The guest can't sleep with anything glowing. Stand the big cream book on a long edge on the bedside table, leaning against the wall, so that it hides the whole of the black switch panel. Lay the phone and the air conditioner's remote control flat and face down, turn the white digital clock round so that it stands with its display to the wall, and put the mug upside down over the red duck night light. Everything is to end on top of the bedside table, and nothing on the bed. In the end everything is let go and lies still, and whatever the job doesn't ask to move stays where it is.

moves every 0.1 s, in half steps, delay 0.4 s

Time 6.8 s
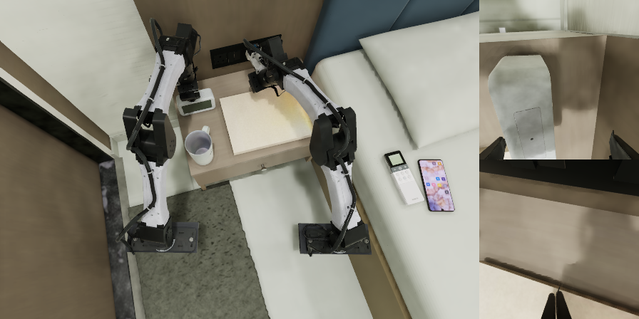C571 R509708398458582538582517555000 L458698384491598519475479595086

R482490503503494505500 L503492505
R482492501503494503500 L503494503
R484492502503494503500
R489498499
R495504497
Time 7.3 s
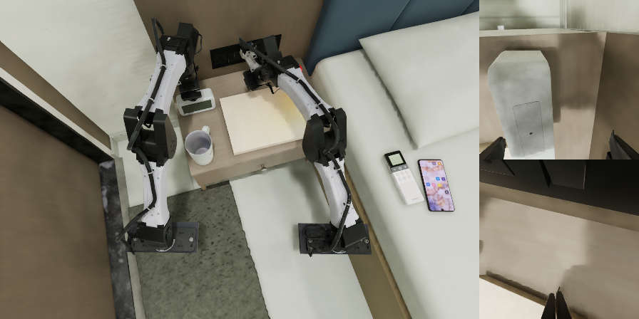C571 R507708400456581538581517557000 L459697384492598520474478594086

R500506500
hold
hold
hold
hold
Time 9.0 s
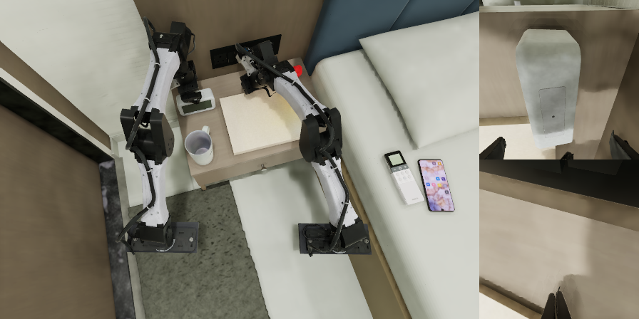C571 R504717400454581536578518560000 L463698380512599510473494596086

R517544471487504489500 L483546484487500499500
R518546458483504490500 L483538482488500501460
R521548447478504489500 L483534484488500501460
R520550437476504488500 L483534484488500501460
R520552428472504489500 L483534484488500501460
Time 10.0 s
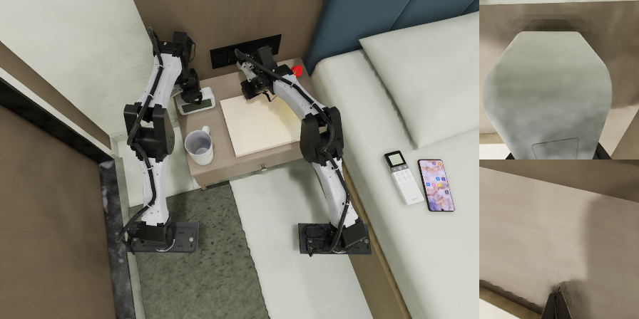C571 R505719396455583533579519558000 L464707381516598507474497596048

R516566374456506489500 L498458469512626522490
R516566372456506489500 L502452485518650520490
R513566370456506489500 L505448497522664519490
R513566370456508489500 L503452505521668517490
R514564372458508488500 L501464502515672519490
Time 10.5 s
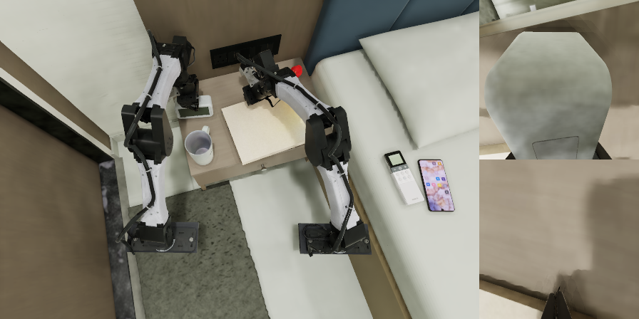C571 R507717385457587526581524553000 L463707372513599497507502600048

R513562385460506488500 L499472502511672518490
R514564397464504489500 L501480502507674517490
R500500500500500500500 L500500500500500500490
R500500500 L500500500500500500490
L501498498500486500490
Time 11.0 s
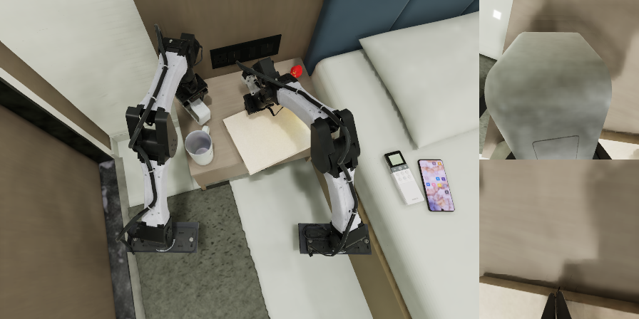C571 R508716374458589519583528548000 L464702370504600497582499557047

hold
R501504498
R501504498
R501504498
R501504498
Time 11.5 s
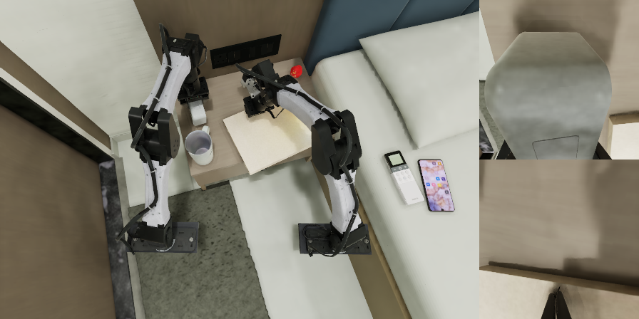C571 R508716372459589517583529547000 L464701370500600496596501529047

R501504498 L500496500
R501504498 L500494500
R501504498 L500494500
R501504498 L500494500
R506542482488500493500 L502484506504490499490
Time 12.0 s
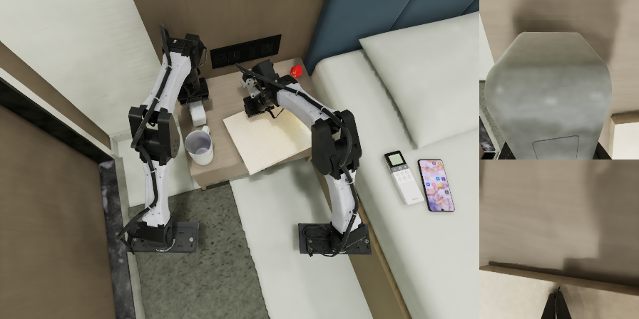C571 R508716372459589517583529547000 L464702369500600496596501528047

R510580466478498487500 L501474512508480500490
R511574449474500488500 L501474510507530504490
R513570430472502489500 L502476508506582509490
R513568426472504489500 L502484506501626512490
R512564422470504489500 L501492502498650515490
R512564429470504487500 L505500503494662516490
R512564435472502489500 L504510501490668517490
R508542450477502490500 L501520498484662519490
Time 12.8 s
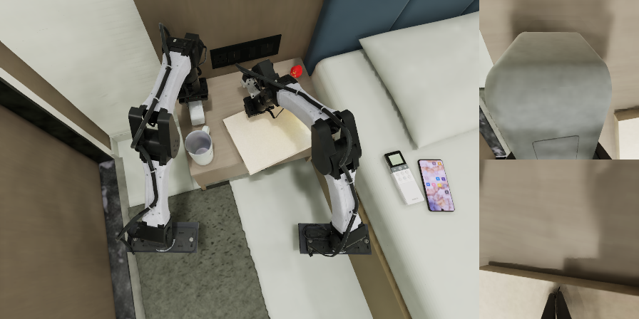C571 R508716371459589517583529547000 L463701370498600496600502504047

R504520462481502493500 L499528496480656518490
R498478486488502495500 L498534499483614513490
R490434517500504500500 L498542499486576508490
R515408540519500507500 L497544497487542506490
R547390554533498514500 L499540496489524505490
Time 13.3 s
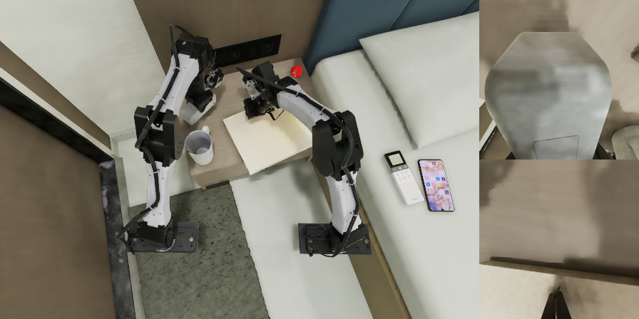C571 R508716369460590515584530545000 L465703369489599497559504419047

R597392536537492515500 L501530496493512504490
R634382529542490518500 L501524496495506503490
R646384519544484517500 L499524496495504503529
R641394510544480517500 L499524496495504503529
R633402504544476517500 L501488496500504506524
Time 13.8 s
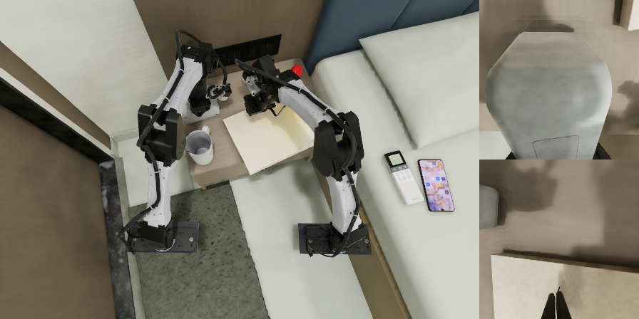C571 R513708371458589518583529548000 L465707369486599496531500405047

R631406501542474518500 L501450496506502507500
R629402501544472517500 L551416497522514511485
R626400500548472518500 L600384504541526514485
R625400496548470516500 L657368491557540514493
R624400492548470516500 L684366476565544510500
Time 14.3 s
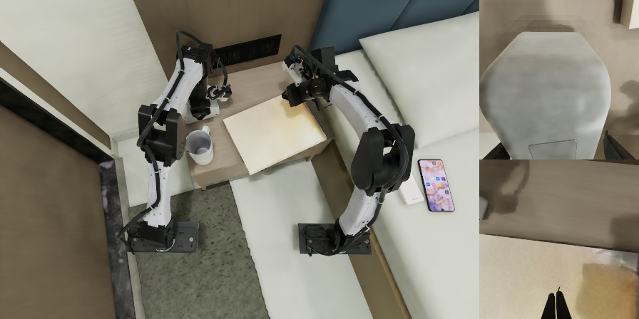C571 R544692376448577536577524559000 L464707368484599494529499404075

R622390501552470517500 L678388445565542510500
R623382513558472518500 L664418425561536511500
R601406513552474515500 L646448401562534506500
R579430508543476513500 L638464387564532500500
R538450504531482508500 L611490365564530493500
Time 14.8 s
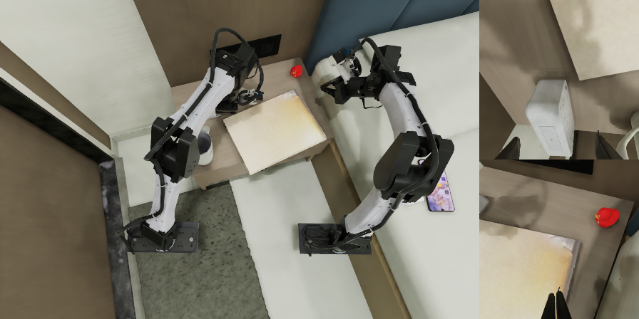C571 R571680377438564544569518571000 L492691365482595526502527404061

R516460506526488505500 L592510356565528487500
R504466501518494504500 L547544351559524482500
R504470501511496503500 L517566355556522479500
R506474500509498504500 L479578373548516479500
R509476502507500502500 L458582389540514481500
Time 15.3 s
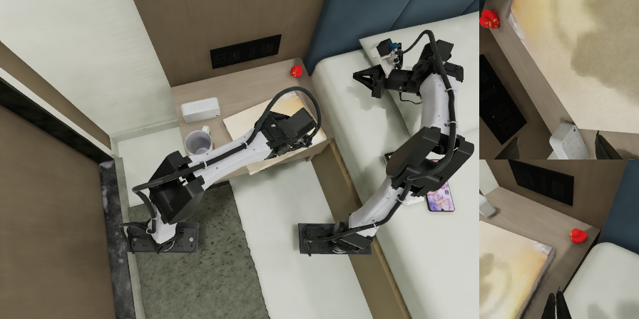C571 R588669378428549549559506580000 L529688341502574567476565428061

R508484500 L447568417531508485500
R506488500 L450560435527506491500
R504494499 L462544467516500500500
L471530485509498510500
L487506499505496505500
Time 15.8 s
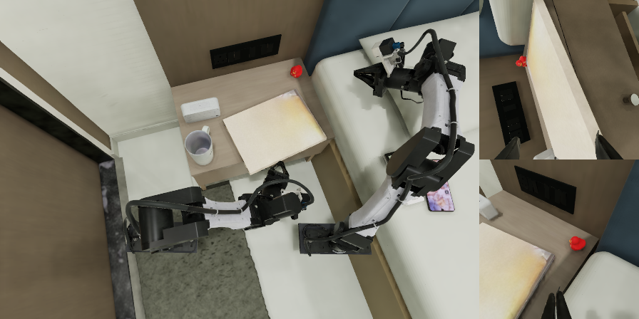C571 R588666379426545550557502582000 L534705311533544584484590459061

L496498499
L498500499
L496502499
hold
hold
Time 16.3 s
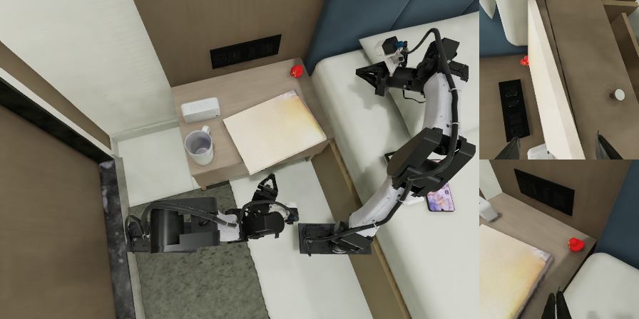C571 R589665379426545551557502582000 L529711305536536586486593467061

hold
hold
hold
hold
L500508516504498499490
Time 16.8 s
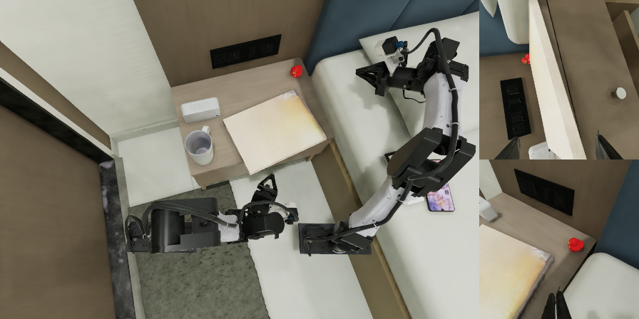C571 R589665379426545551557502582000 L528711305535535587486594468061

L500514533508498498490
L496530563515498500495
L489540590520496505500
L494546593516498512500
L506544583511504518500
L528522573507508511500
L541508570503508503500
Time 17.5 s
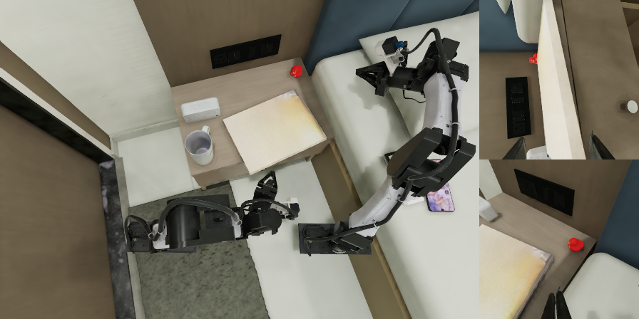C571 R589665379426545551557502582000 L530712311536525590497597474051

L539504554501508502500
L534500541500508500500
L525500524500508500500
L519500518500506500500
L514496515499504498460
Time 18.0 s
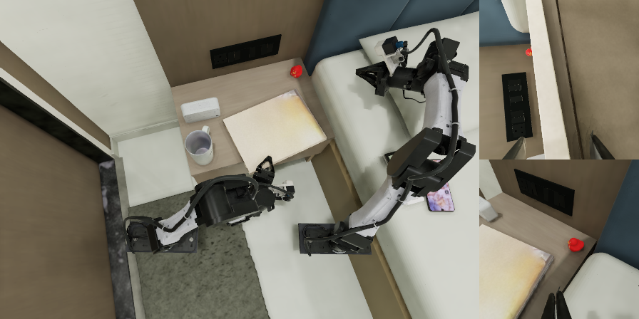C571 R589665379426545551557502582000 L530719327532522592491598480051

L512494515499504498460
L512494515499502498470
L502524508495506514480
L500524506495506514480
L500524506495506512480
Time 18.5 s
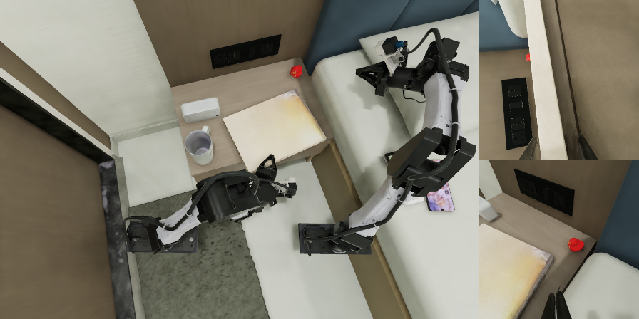C571 R589665379426545551557502582000 L532718329534519592494598482026

L500512506496506507490
L498500507495506503490
L497468511494504491490
L494436516492504477490
L489406522481502468490
L489378528473500460490
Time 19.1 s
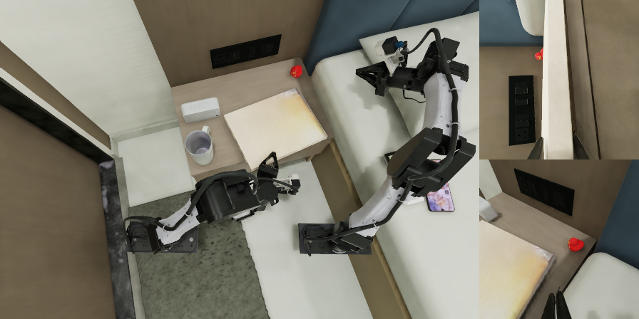C571 R589665379426545551557502582000 L533716330533517593497598483021

L491356537463498454490
L493352545460498451490
L507354548458502451483
L515356550460504451483
L520348553465506453484
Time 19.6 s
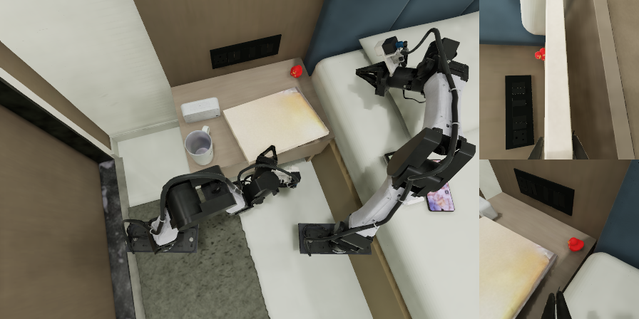C571 R589665379426545551557502582000 L530704333535528589501595469020

L523340554470508456490
L527328555479512458490
L531316554485514459490
L535306553494514460490
L540294556500516461490
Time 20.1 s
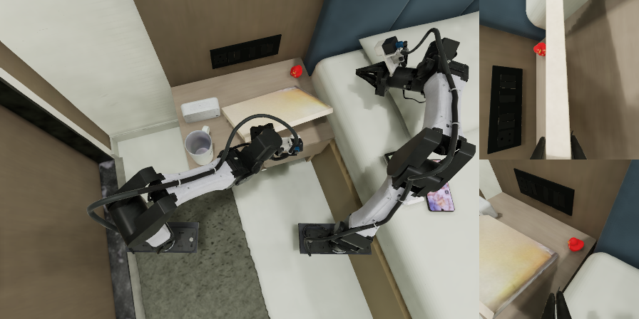C571 R589665379426545551557502582000 L527685343537552577515579440018

L532294564504518460490
L520288573510516458490
L502298584518514460490
L485306593527510462490
L476326587532506465490
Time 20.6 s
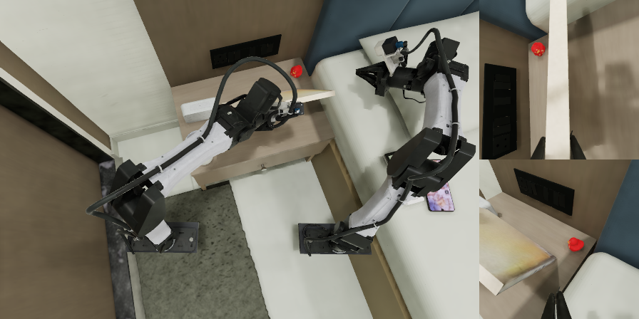C571 R589665379426545551557502582000 L526669354543570557516557419017

L475344577533506468490
L489356553532506473490
L505362534533508475490
L517356518536510474490
L521350509538510473490
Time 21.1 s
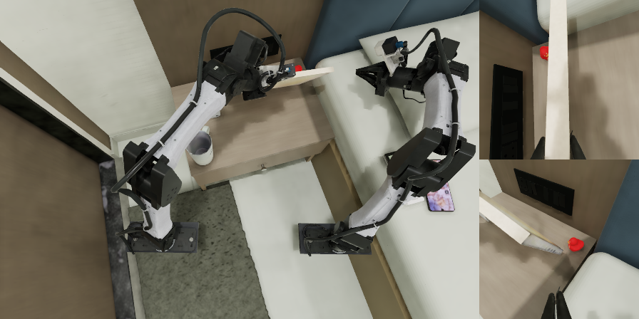C571 R589665379426545551557502582000 L520661369549572550519547414017

L520344507538508473490
L517344510538506473490
L516344512538504473490
L516346512539504475490
L513358509537504476490
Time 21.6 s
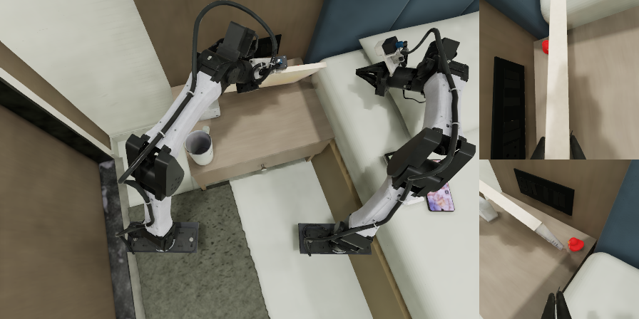C571 R589665379426545551557502582000 L517663374549573547519544412017

L507380504530502482490
L498410492520500489490
L495436489513500493490
L494460493509500495490
L497482497
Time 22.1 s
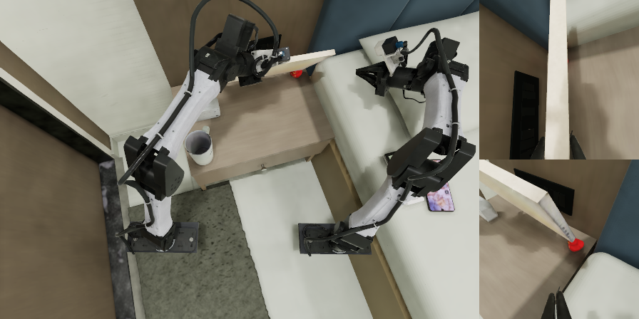C571 R589665379426545551557502582000 L520654376555565553521551416017

hold
L501510504
L502510506
L486516508498498501490
L472524512
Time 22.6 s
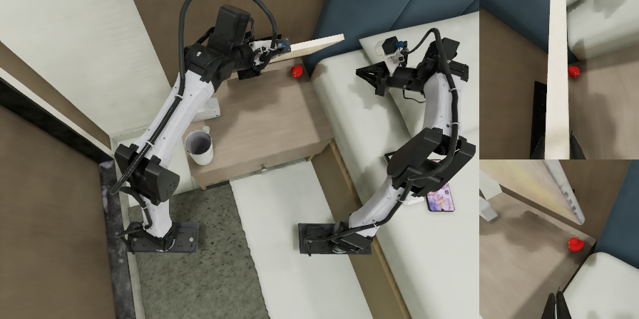C571 R589665379426545551557502582000 L519643375559558557523556420017

R480504503 L446540516492496500490
R460506506501504502500 L425558514488496501490
R424516510499508502500 L424570516484498502490
R387518503491510505500 L433570520484500500490
R368512500487512506500 L455568526481504499490
R372514501485516506500 L478568533478508495490
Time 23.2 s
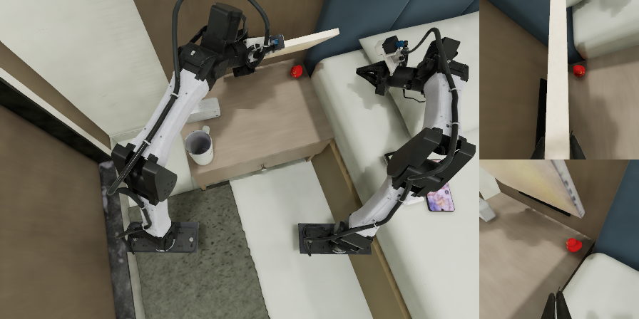C571 R589665380427544552558500581000 L514644378559556559525556421017

R381524505483518507500 L497580536476510494490
R386530507483520507500 L509594543473510493490
R390530508485522504500 L514602536471510493490
R394526507486522504500 L512602528471508493490
R406518511490520501500 L509596518476506494490
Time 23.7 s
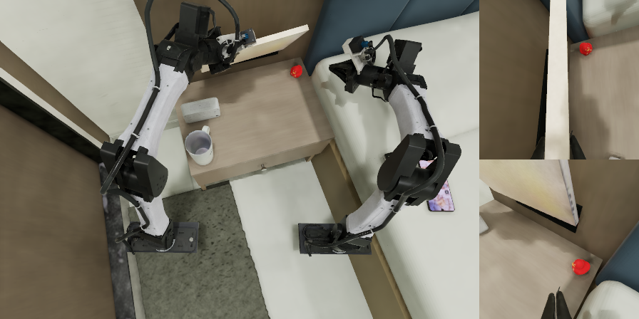C571 R565668385429542557561496579000 L499650385556559558530551419017

R415516514492518500500 L507588517478506494490
R427518520494516500500 L509584512480506493490
R434522526494514500500 L512586507480506493490
R442522532494510500500 L514586505480506495490
R446512537498508499500 L513588501478506495490
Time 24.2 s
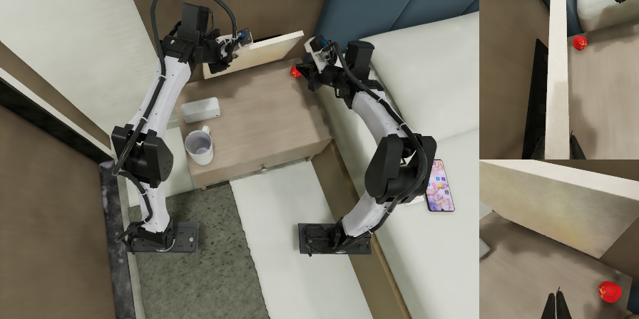C571 R543672389433543560567500574000 L498660391558563552530543415017

R455502533501506498500 L510588499479504497490
R461502525 L510586497477504498490
R475504515 L507584496477504498490
R486506508 L507584496477504498490
R489508505 L507582496477504498490
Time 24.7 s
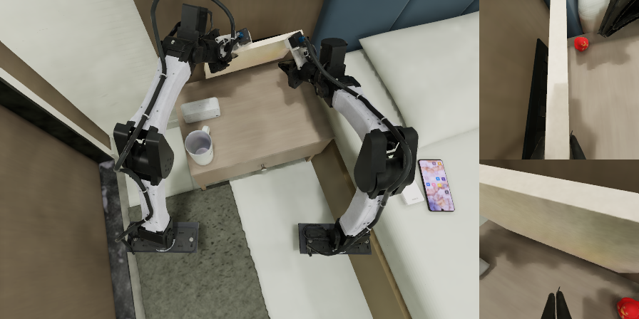C571 R531674394435545562570502572000 L498662392560561551530542415017

R488508503 L507582496477504498490
R488506503 L507576494479502499490
R488508503 L506554492485502500490
R490506501 L506522492491502498490
R494504500 L509502494
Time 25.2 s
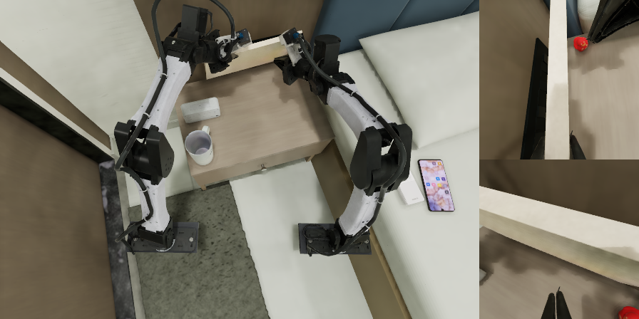C571 R529674395436544563571501571000 L498664393560562550530541414017

L509502494
L507502496
L507502496
L505498497
L504494499
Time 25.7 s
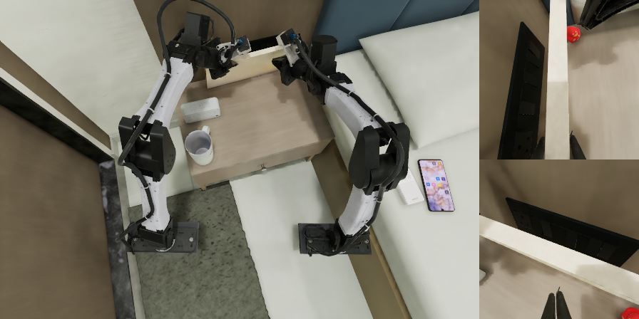C571 R528675396437545563571501571000 L498672392560566546530535411017

L502484501
L503476503498504501490
L502476506
L502476506502502499490
L502480506
L501484504502500499490
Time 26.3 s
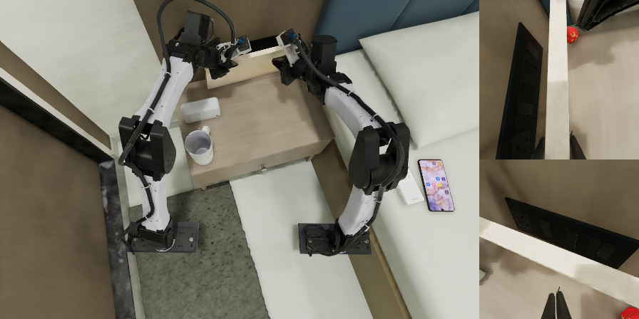C571 R528675396437545563571501570000 L498671392561566544529533410017

L501490504
L501496504
L499502504
L499510504
L499512502
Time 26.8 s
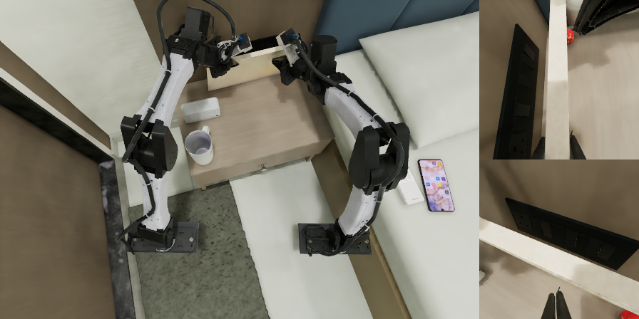C571 R528675396437545563571501570000 L499670391561567541529530409017

L498512501
L496512499
L493512498
L493512498
L493512498
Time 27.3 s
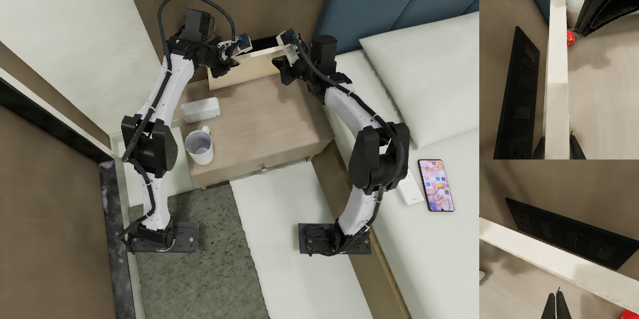C571 R528675396437545563571501570000 L500671392563566542528531409017

L491512498
L491512498
L491512498
L493510498
L493510498
L492510500
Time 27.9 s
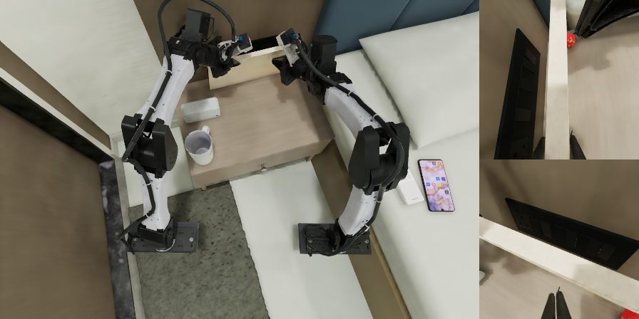C571 R528675396437545563571501570000 L500671392563565542528531409017

L492510500
L494508500
L494508500
L494508500
L494508500
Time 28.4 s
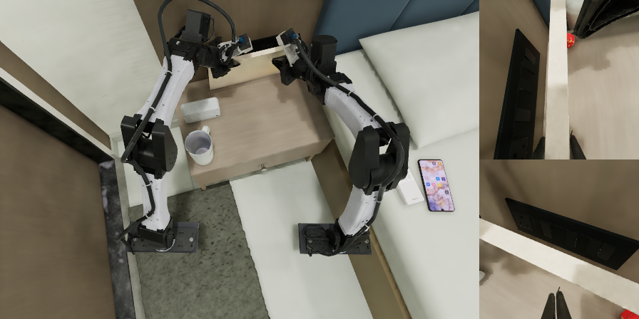C571 R528675396437545563571501570000 L500671392563565542528532409017

L494508500
L494508502
L494506502
L496506499
L496506501
L496506501
L496506501
L496504501
L496504501
L496504501
L497504503
L496504501
L497506503501500502532
L497508503501500502532
L499506502502500499523
L506502498
L502484493500504494500
L498466486500506494500
L487438474500506494500
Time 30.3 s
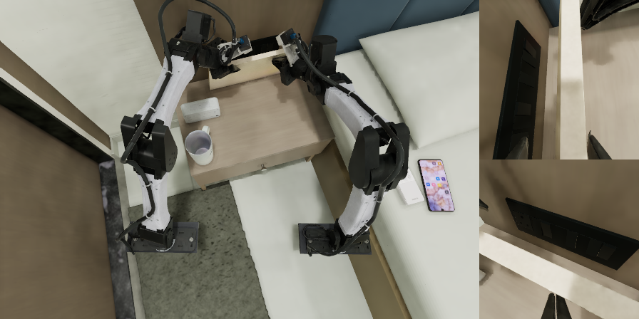C571 R528675396437545563571501570000 L498672392559568543529532410048

L480406470506506492500
R498500507 L476378465513504488500
R497498513 L476366455515502486500
R492496533 L470400419506490482540
R487488551 L466442387494478479540
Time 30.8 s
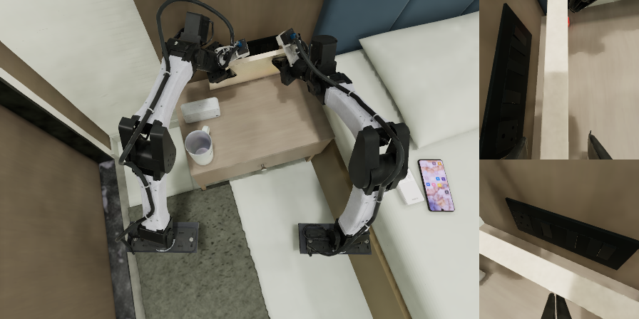C571 R528675396437545563571501570000 L494673387556573539530525408048

R483478562 L460492366483470476523
R482474565 L456520367481468476505
R482476565 L453544372479470477500
R484478564 L453556376480472478500
R486480557 L453564384482474478500
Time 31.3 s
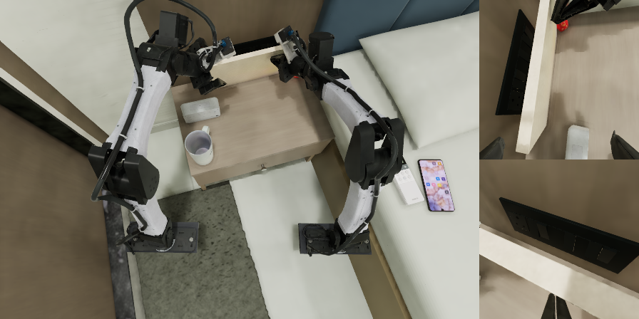C571 R527676400437546562571502571000 L486658371555571545539526412089

R487482551 L454566388486476479500
R490484542 L455572394486478479500
R493486537 L458576395488480478500
R495488526 L472564418492486479500
R497488521 L486548438494494479500
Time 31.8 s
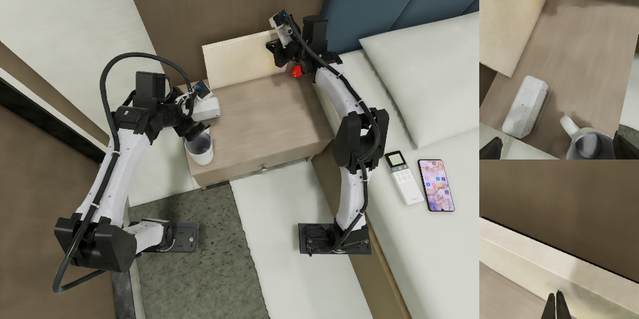C571 R523674412436546562570502571000 L472670342549573549560513421092

R499490513 L505520472499502480500
R501490510 L516502492502506483500
R502492506 L525492500502510485500
R502494506 L523488502502510485500
R502494506 L524488504502510485500
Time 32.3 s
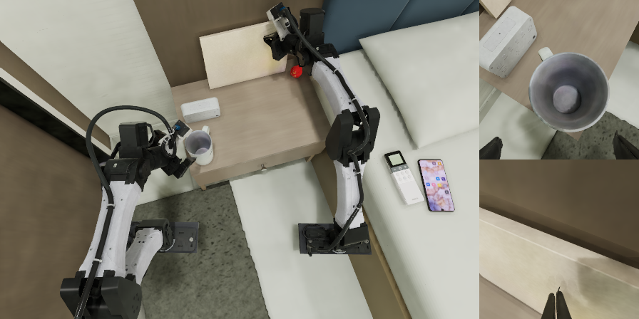C571 R521674418436545562570501571000 L460686321542574552574504433092

R502494506 L522488505502510485500
R502496506 L519490503503508487500
R503498503 L516492504502506491500
L511496501500506494500
L506498500
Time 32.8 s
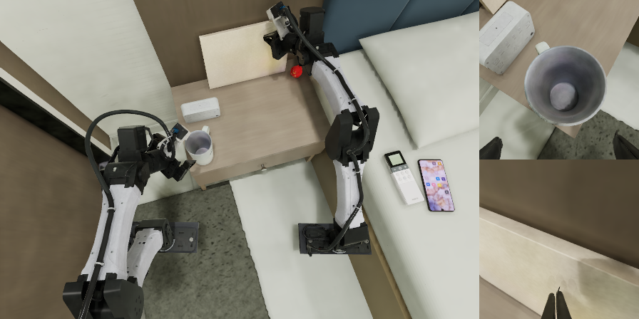C571 R521673418436545562570501571000 L460686321545574551574502432092

L502498501
L499496502
L499496502
L499498502
L497496503
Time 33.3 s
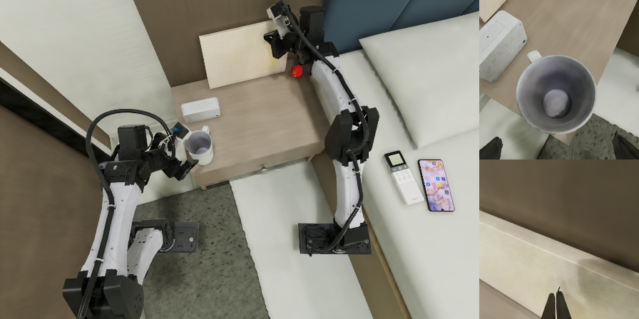C571 R522673419437545563571501571000 L463685321550571549571498430092

L499498502
L499496502
L499496502
L499496502
L499496502
L499496502
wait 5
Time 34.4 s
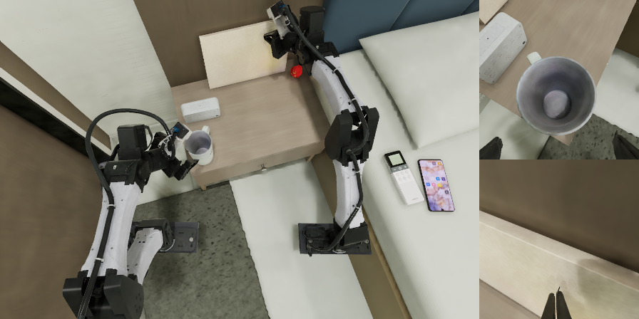C571 R522673419437545563571501570000 L463685321550571550571499430092

L503508505
L509516510
L519530516
L527544516
L532564510489498499500
L531572508487496499500
L529572507487496499500
L521584503482494503500
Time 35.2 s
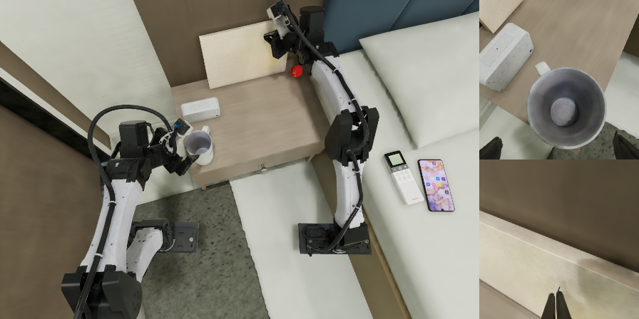C571 R522673419437545563571501570000 L464685325550568553571504429092

L511588493479492506500
L500586485477492508500
L501546487488494503500
L503528487492496502500
L502528485492498502500
